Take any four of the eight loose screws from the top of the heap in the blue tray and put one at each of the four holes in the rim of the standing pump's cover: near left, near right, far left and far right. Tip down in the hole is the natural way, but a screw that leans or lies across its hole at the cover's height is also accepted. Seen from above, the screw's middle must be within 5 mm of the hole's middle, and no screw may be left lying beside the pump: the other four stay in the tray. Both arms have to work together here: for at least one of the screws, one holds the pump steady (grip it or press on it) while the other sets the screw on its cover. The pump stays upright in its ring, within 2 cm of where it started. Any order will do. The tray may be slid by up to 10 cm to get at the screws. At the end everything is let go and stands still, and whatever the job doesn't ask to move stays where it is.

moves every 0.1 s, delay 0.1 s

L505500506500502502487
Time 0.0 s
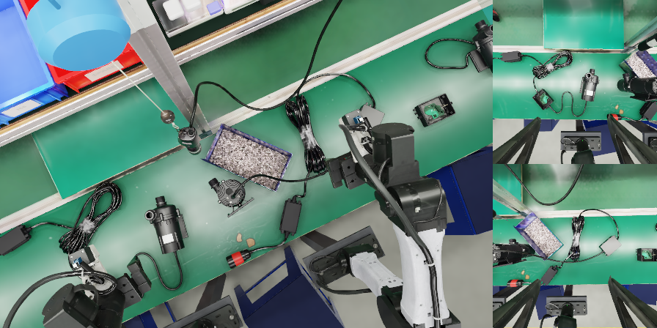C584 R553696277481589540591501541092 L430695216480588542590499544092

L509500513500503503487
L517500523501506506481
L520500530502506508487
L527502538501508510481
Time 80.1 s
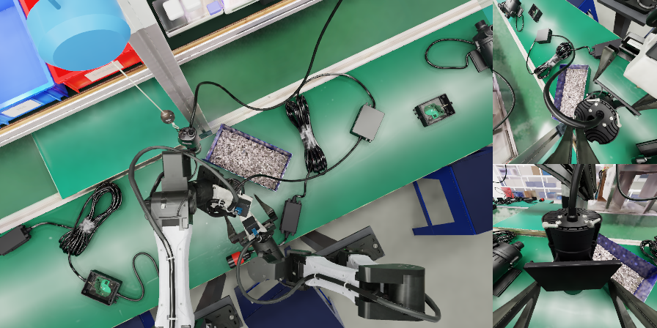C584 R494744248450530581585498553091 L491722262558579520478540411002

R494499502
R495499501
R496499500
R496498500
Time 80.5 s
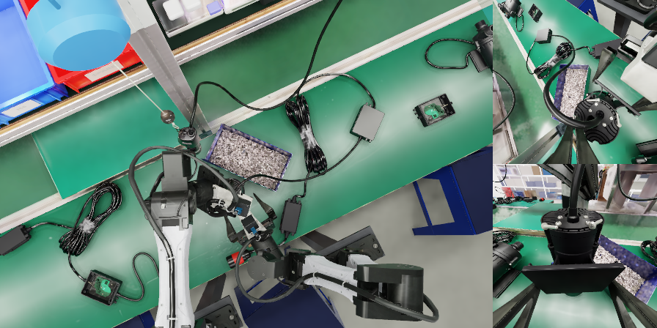C584 R494744248450530581585498553091 L491722262558579520478540411002

R496498500
R497499500
hold
hold
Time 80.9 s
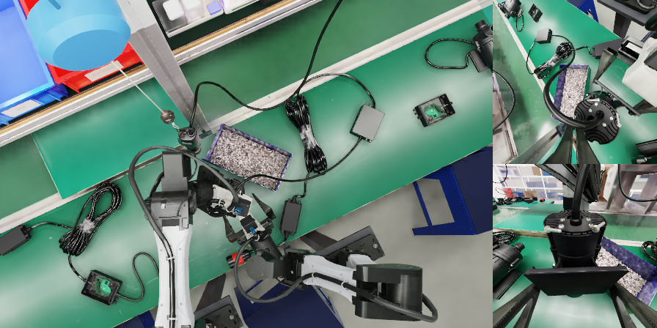C584 R493744248450530581585498553091 L491722262558579520478540411002

hold
hold
R500500501
R501500501
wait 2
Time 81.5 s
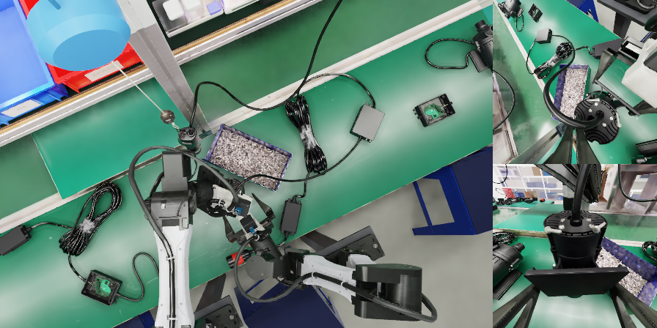C584 R493744249450530581585498553091 L491722262558579520478540411002

R502500501500500500496
hold
hold
hold
hold
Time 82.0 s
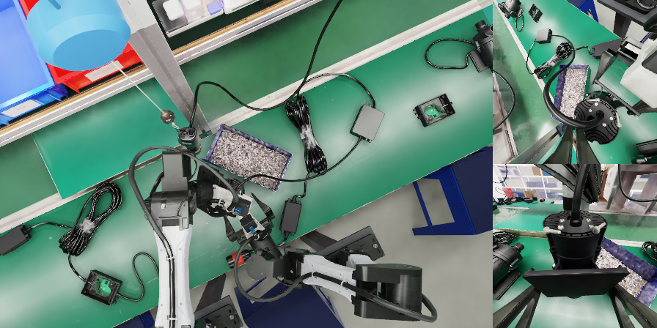C584 R493744249450530581585498553088 L491722262558579520478540411002

hold
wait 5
R502502500500500499495
R501502500500500499495
hold
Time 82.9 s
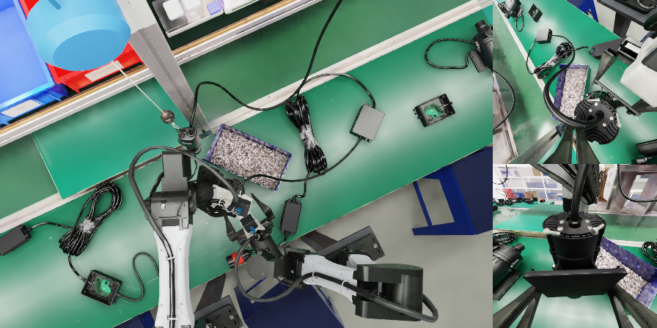C584 R493743249450530581585499553084 L491722262558579520478540411002

hold
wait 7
R500501500500500500494
R500501500500500500494
hold
